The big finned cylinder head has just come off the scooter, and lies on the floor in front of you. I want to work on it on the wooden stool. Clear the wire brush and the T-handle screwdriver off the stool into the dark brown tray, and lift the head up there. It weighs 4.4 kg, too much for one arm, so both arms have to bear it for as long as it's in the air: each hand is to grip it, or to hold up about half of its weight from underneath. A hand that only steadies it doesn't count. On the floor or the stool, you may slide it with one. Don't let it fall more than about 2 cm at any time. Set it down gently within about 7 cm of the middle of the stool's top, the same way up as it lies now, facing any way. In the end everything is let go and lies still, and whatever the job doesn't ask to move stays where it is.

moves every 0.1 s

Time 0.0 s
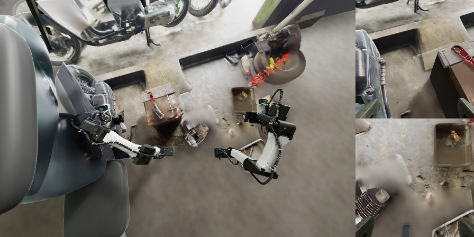C577 R617681300501588548600500498094 L392681306499553585600503499094

R485503502501498501460 L507503501499498499478
R471506505502497501460 L513507503498496499478
R459508506503496502460 L519508504497495499488
R468503504504499502477 L518498503499496501500
R471498504506501502487 L517491503500495503500
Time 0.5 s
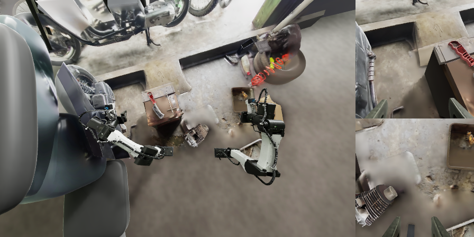C577 R605685302495589546600502507034 L397687307500557582600499501072

R470498506507502502500 L516493502500493503500
R462502506506500502500 L520499503499493502500
R471501505506501502500 L515497503500494502500
R472500506506502502500 L513496503500493502500
R470499507507502503500 L513496503500492502500
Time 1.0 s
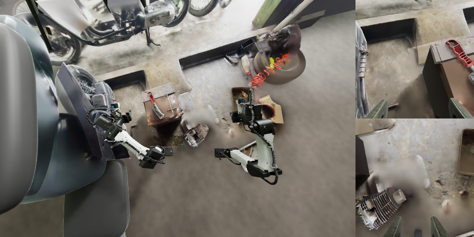C577 R590688303491587548599503513033 L404690309496561579600498507072

R462500508507500503500 L517499503499492502500
R471500507506502503500 L513495502500493502500
R472501509506503503500 L511495502500492503500
R469504511505502503500 L512497503500492502500
R461507512505500502500 L516500503499492502500
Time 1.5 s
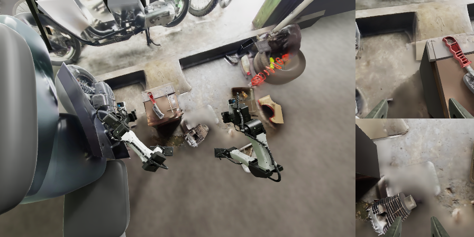C577 R575689304485584551598506519033 L412693310493565576599497512072

R469507512504501502500 L512496502501492502500
R469507512504502502500 L510495502501491503500
R468505512504501503500 L511496503501491502500
R460506512505500503500 L514497504500491502500
R468505512504500503500 L510495503501492502500
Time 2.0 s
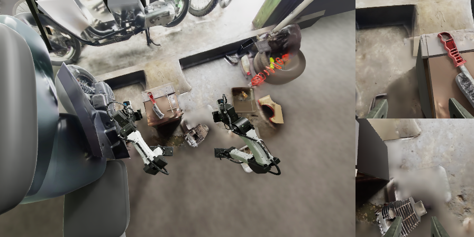C577 R561692306480583552597507525033 L419697312490569572598496518072

R467504512505501503500 L509495502501491503500
R465504513505501503500 L510496502501491503500
R458505512506499503500 L514498503501491502500
R466502512505500503500 L509495502502491502500
R466499513506500504500 L507495502502490502500
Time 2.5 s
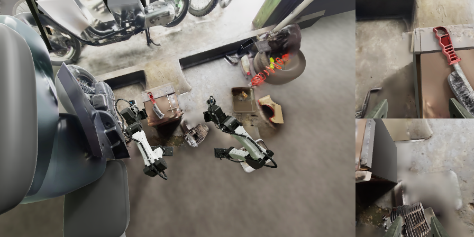C577 R547698308477582552595508530033 L426700313486572568597496523072

R463496514507500505500 L508495503502490502500
R455496515507499505500 L512497504502490502500
R462494513507499505500 L509495503503491502500
R463493514507500506500 L507495502503490502500
R462493514507500506500 L508495503503490502500
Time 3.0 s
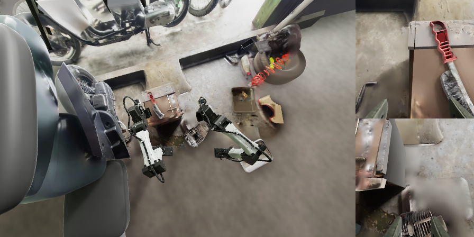C577 R533701310473581553593509535033 L433704315483575564596497529072

R454494515507499506500 L512496504502490502500
R461494513506499505500 L508494503503491502500
R462496512506499505500 L507495503503490502500
R461494513507499506500 L507498502502489502500
R453494514507498506500 L512501504501489501500
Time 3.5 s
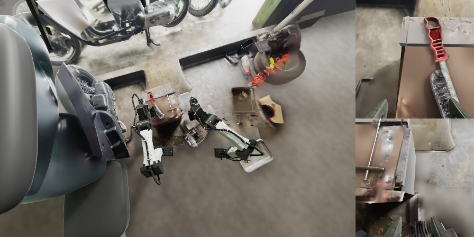C577 R518703313467578553591510540033 L440705316480576561594497534072

R460495512506499506500 L508500503501490501500
R460496512506499505500 L506502503500489501500
R460496512506499505500 L507505502499489501500
R453496514506498506500 L511507503498489500500
R461497511505498505500 L508505501499491500500
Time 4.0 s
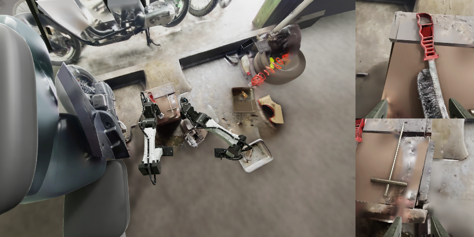C577 R503706316462575554588512546033 L447708319477578559592497540072

R462501512505498505500 L507505501498490501500
R461503514505498505500 L508505500498489501500
R456504516506498505500 L511506501497490501500
R462504513505498504500 L508503500498490501500
R471506513504498503500 L500497499500491501500
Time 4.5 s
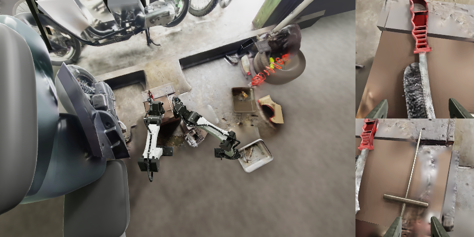C577 R490711320459573554587513548033 L453713319475581553589498546072

R478505515504499503500 L495492499501493502500
R481504517504499503500 L493489499502494502500
R483505516504499502500 L494489500502496502500
R485505514503499502500 L494489500502496502500
R487503512503499502500 L495489500502497503500
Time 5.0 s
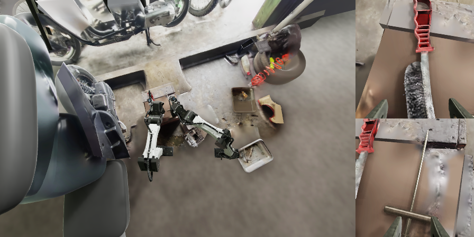C577 R485715323458572555586513549033 L452713319473581552587498549072

R488501511503499502500 L495490500502497502500
R489500511503499503500 L497493500
R489500512503500503500 L499496500
R489501512503500502500 L500498500
R490501511502500502500
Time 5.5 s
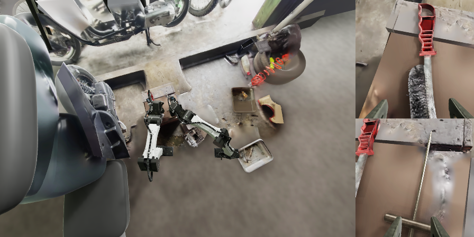C577 R482717324457572555586513549033 L451711319470580552586499551072

R493500510
R496498508
R497497507
R497497507
R497498506
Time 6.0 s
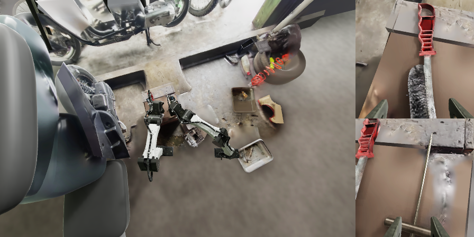C577 R482717325457571555586514549033 L451711319470580552586499551072

R497499505
R498500503
R497500502
R498499501
R498498500
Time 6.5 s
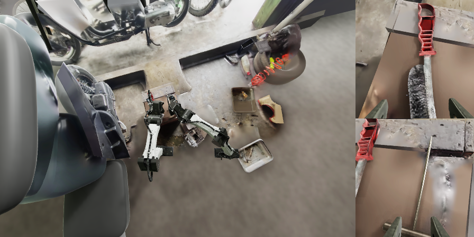C577 R481717327457571556586514549033 L451711319470580552586499551072

hold
hold
hold
R497508504500499500500 L501508506
R495516509 L501516512
R493523512 L501524516500499500500
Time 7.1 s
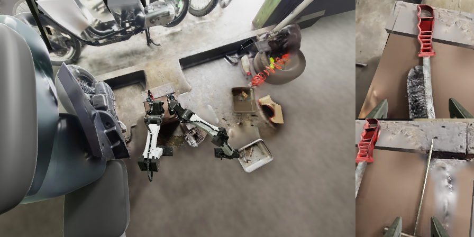C577 R480719328456570556586514550033 L451711320470579553586498551072

R494525512500499500500 L501532518
R496517508 L500531512
R495511505 L499531508
R496509503 L498527506
R496514502 L498528506
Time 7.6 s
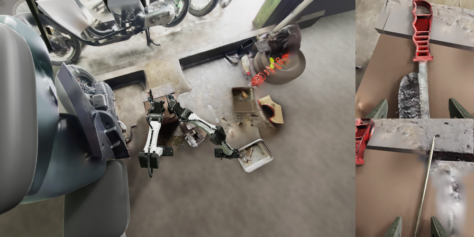C577 R478724331455569557585514550033 L452718324470579553586498551072

R498515501 L498525504
R500514500 L497523504
R502513499498499498500 L497522503
R502513499497499498500 L497524502
R503513499497499498500 L497525501
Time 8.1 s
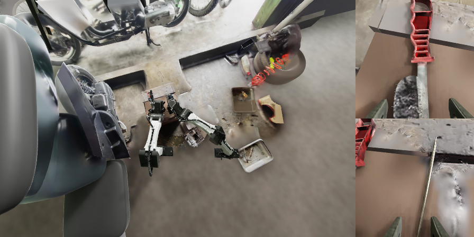C577 R477724332454568557585514551033 L452721325470579554586498551072

R503513498497499498500 L497525501
R503513498498500497500 L497523501
R503512498498500497500 L497521500
R503512498498500497500 L497518499
R503512498498500497500 L497517499
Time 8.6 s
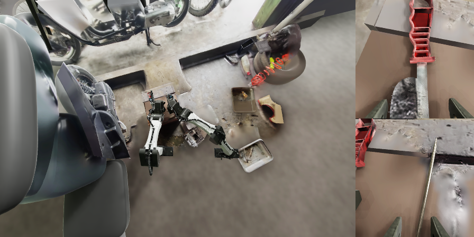C577 R477724332454568557585515551033 L452723326470579554586498551072

R503512498498500497500 L497517498
R503512498498500497500 L497517498
R503512498498500497500 L498515498
R503512498498500497500 L498509499
R503511497498500497500 L499509497
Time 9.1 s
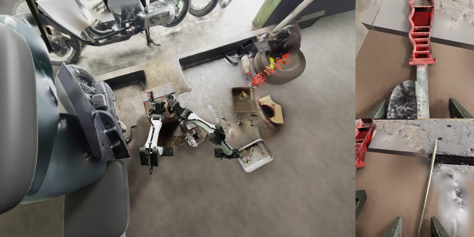C577 R477724332453567557584515551033 L452725327470578555586498551072

R504511497497500497500 L499509496497500500500
R504511497497500497500 L499509495496500500500
R504511497497500497500 L500509494496500499500
R504511497498500497500 L500509494496500499500
R504511497498500497468 L500508494496500499460
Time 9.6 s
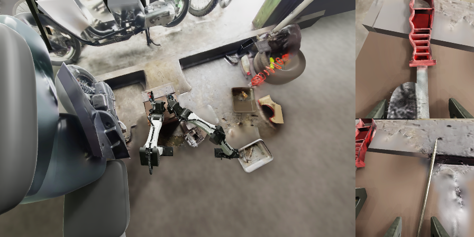C577 R477724333454567558585514551023 L451725327468577555586498552063

R504511497497500497468 L500509494496501499460
R502510496497500498488 L502507495496501499460
R502509495497500497500 L504507495496502498460
R503509495497500497500 L504507495496501498460
R503509496498500497500 L504507495496501498460
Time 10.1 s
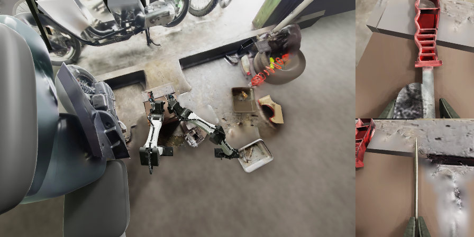C577 R477725333453567557585515551004 L450725327467577555585499552050

R503508496498500497497 L504507495496501498490
R503508496498500497497 L504507495496502498490
R503508497498501497497 L504507495496502498490
R503508497498501497497 L504507495496502499490
R503508497498500498497 L504507495496501498490
R503508497498500498497 L504507495496501498490
R503508496498500497497 L504507495496502498490
R503509496497500497497 L504507495496502499490
R509496492497500497497 L504497495496502498490
R514482488498501497497 L504487495496501498490
R521471484498501497497 L504476495496501498490
R528459480498501497497 L504466496497501498490
R540454483498502498497 L505461497499502499490
R547450487499503499497 L505458500
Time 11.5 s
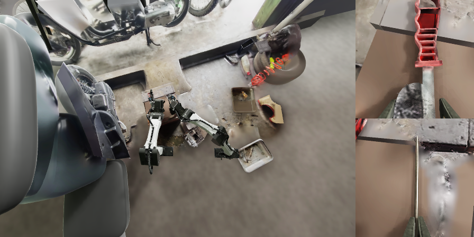C577 R484724329457572555585512551004 L451722325469581549586502552050

R546447492501504501497 L505459502503502499490
R548448500503505503497 L509460503504505499490
R548450505505506505497 L513460503505507499490
R548451507506506506497 L516461503506509499490
R535450508507504508497 L515463503506509499490
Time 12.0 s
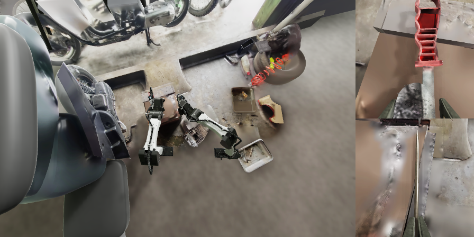C577 R503724328467578553589508544004 L453716324471583548587502549050

R533449509508504508497 L520465503507512499490
R533448509510504509497 L523466503508514500490
R539447509510504508497 L528466503508517499490
R530443511512504509497 L523465503509514499490
R529442514513504510497 L523466502509514499490
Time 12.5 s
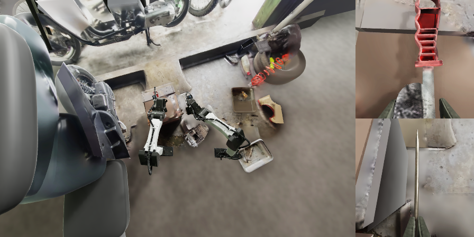C577 R520727329474582551592506538004 L459716324479584550593502537050

R529439514514503511497 L524466501510515499490
R533435515515503512497 L528467500510517499490
R519430517517502513497 L522469501509514499490
R504428517519501513497 L514472501509509499490
R494431515519500513497 L510474502508507499490
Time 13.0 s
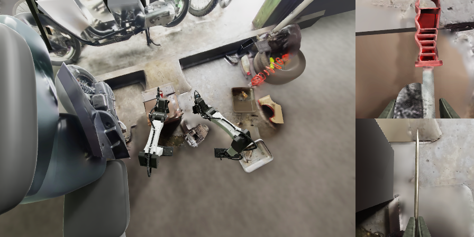C577 R533728330478584550594505533004 L465714324486584553597501525050

R504437515518500512497 L516474501509510499490
R519439517518502512497 L523474500509514498490
R530439519518503512497 L528474500509517498490
R521435522519503512497 L522473501509513498490
R508433521520502512497 L517473503510510498490
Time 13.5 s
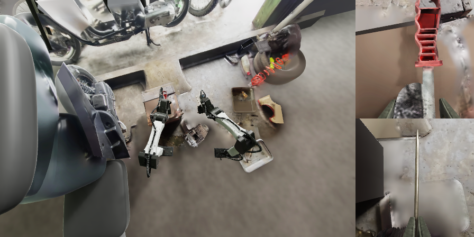C577 R545730331482585550596504529004 L470714323492584553599501514050

R508437520520501512497 L519473502510511498490
R517442519520501511497 L524472502510514498490
R529445521519503510497 L529472502510517497490
R524441524520503510497 L525472502510515497490
R522442525521503509497 L525471503511515497490
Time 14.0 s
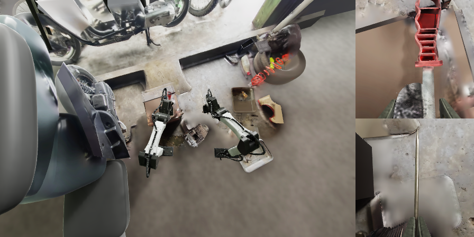C577 R557732333484585550597504524004 L476715322499585553600500502050

R522444525522502509497 L527471503511516497490
R527448524521502508497 L531471503511517496490
R522446525521502508497 L527470504511515496490
R522447527522502507497 L527470504512515496490
R522448528523501507497 L528470505512516496490
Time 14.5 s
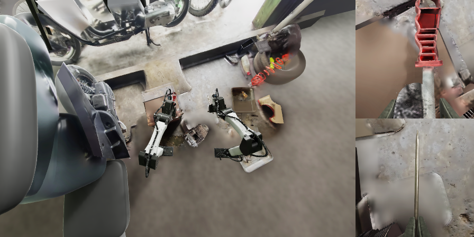C577 R570736334487585551598504518004 L483715320507585552599499487050

R527451528522501506497 L531470505512518495490
R522449528522501506497 L527470505511515495490
R522449530523501505497 L528471505511515495490
R522452530523501504497 L530471505511516495490
R528456531523501504497 L534471505511518495490
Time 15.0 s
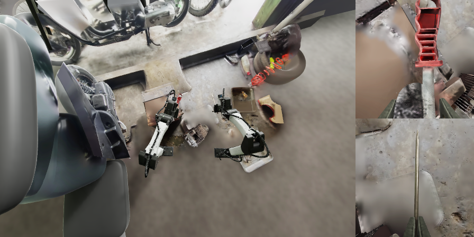C577 R583740336489585551599504514004 L490715319516585550596498473050

R523454531523501503497 L530471507511516495490
R525456532522501502497 L530471508511516495490
R525459533522501502497 L532471509511517495490
R530464534521501501497 L535470509511518494490
R525465532520501501497 L532467509511516494490
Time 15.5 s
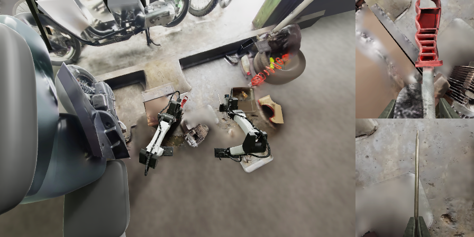C577 R597743338492584554600504508004 L497717317524586545591497458050

R526470532519501500497 L532465510512516493490
R527472533519500499497 L534463510512517493490
R533474534519501499497 L537464509512518493490
R528470533519501499497 L533465509511516493490
R529469533519501498497 L533466508511516493490
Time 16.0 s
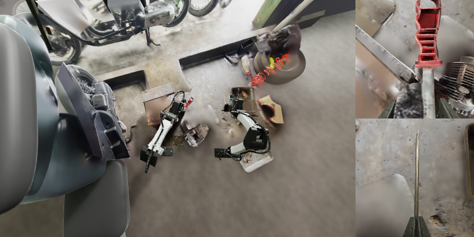C577 R610749340495584554600504502004 L505716317532585541584495445050

R530469535519500497497 L533466508511517493490
R536473537519501497497 L537466507511518493490
R531470535518501497497 L533466507511516493490
R533466538519501496497 L533466506511516493490
R534463542521500495497 L534466506510517492490
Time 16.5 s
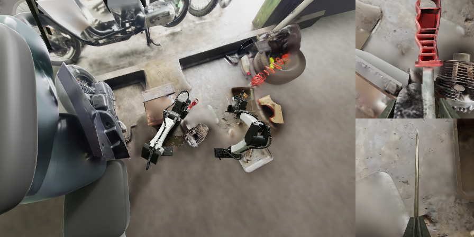C577 R621758340497585552600504498004 L512716316539585537575495434050

R541464546522501495497 L537466505510519492490
R536460545522501494497 L532467504510516492490
R539459546522501494497 L532468502509517493490
R540459548522501493497 L533468502509517493490
R532456547521500493497 L529468503509515493490
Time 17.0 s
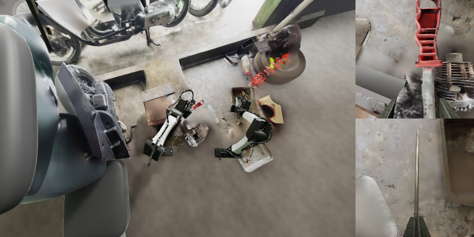C577 R633764343500585553600504493004 L520715317545583532564494423050

R537459545520501493497 L530470500507515493490
R530455542520500493497 L525470499507513493490
R537459545520500492497 L529470499507515493490
R544463544520501492497 L531471497506517493490
R551466546519502492497 L534472497506519493490
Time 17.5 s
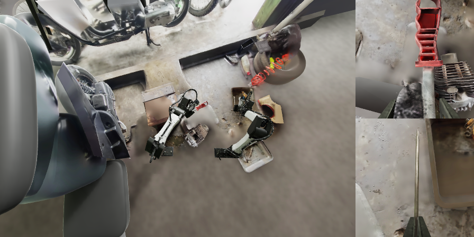C577 R643769345503584554599504490004 L526715317550582526554494416050

R544462543519501492497 L530473496506516493490
R544461544519501491497 L529475494505517494490
R545461545519501490497 L530477494505518494490
R551464547519502490497 L534478495505519493490
R543460542518501490497 L527478494505515493490
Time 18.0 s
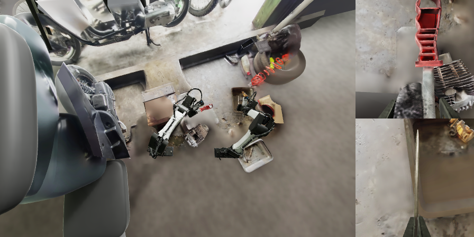C577 R656775349506584554599502484004 L534716317554582518540494409050

R534456538518500491497 L522476494505512493490
R537456540518500490497 L523477495505513493490
R546460544518501490497 L528480495505515493490
R554466545517502490497 L532484494504518493490
R550464538516502490497 L528483493504516493490
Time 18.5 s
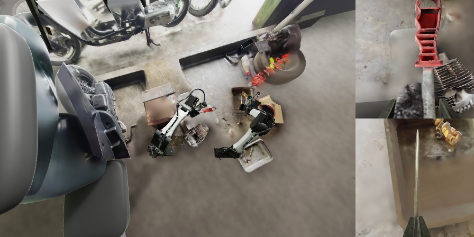C577 R667780352510583555598501481004 L539719316556582511529493405050

R550464536516502490497 L527483494504515493490
R549465537515501490497 L527484494505515493490
R554468540515502490497 L530486495505516492490
R546465536514501490497 L526485494504514492490
R545470532513502491497 L526486495504514492490
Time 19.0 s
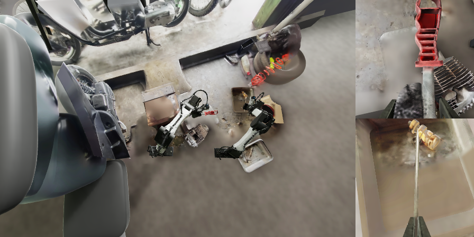C577 R680786355515581556597499476004 L544725314557582503518492402050

R545473532512501491497 L528485497505514491490
R549478535512502490497 L531487498505515491490
R543473531512501491497 L528485497505514491490
R538478528511501491497 L529487498505514491490
R537482529512501491497 L530488498506515491490
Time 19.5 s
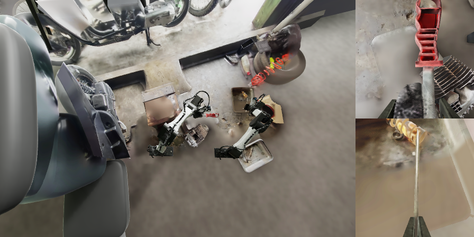C577 R690796357517581556596499472004 L548731313557582496507491401050

R536482532512500490497 L531489499506515490490
R531488529512500490497 L533492497505516490490
R527488528512500490497 L533492498505516490490
R526485529513500490497 L533490499505515490490
R523486525511500491497 L528484499505512490490
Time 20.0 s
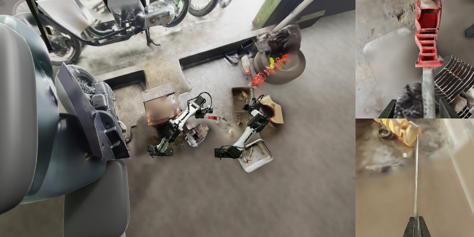C577 R694804361519579558596497472005 L554739312556582489494490401050

R518493519509500492497 L525482498505511490490
R516497515508500493497 L524481499505510490490
R515496514507500494497 L525481500505510490490
R516491514506500494497 L525482499504510490490
R514491512505500495497 L524481499504509490490
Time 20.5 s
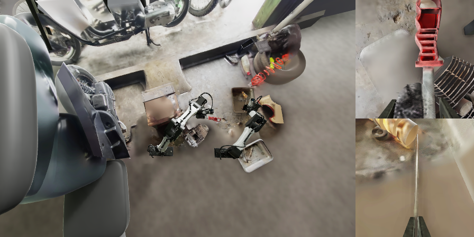C577 R696810363521576562596496472004 L557742312556582486488491401050

R513492510504501495497 L523480499503508490490
R511493508503501496497 L522479499503508490490
R511494507502501496497 L522479499503508490490
R510496506501501497497 L521479498503508491490
R509496505501501497497 L520479498503507491490
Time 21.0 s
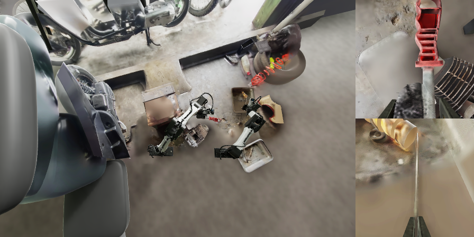C577 R696811364521574564596496473004 L558743312556581484484492402050

R508495504501501497497 L519478498503506491490
R507495503501501497497 L517477497503505492490
R508495503500501497497 L517477498503505492490
R508495503500501497497 L517477498503505492490
R508495503500501497497 L517476498503505492490
R508495503500501497497 L514479499502504492490
